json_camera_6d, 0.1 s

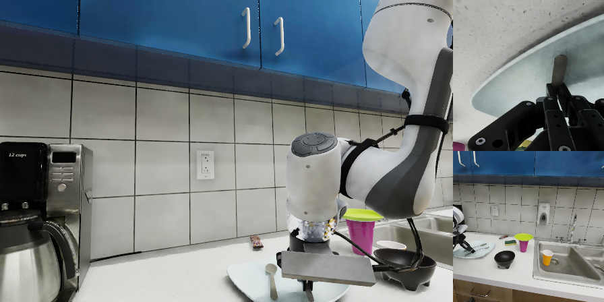R 179 295 499, 12 91 41, -99 6 14, 11. Camera 417, -2 -100 8
{"arm": {"position": [0.179, 0.295, 0.499], "rotation": [-0.106, 0.419, -0.902, -0.988, 0.062, 0.145], "gripper": 0.011}}

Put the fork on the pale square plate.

{"arm": {"position": [0.166, 0.293, 0.517], "rotation": [-0.132, 0.425, -0.895, -0.986, 0.037, 0.163], "gripper": 0.000}}
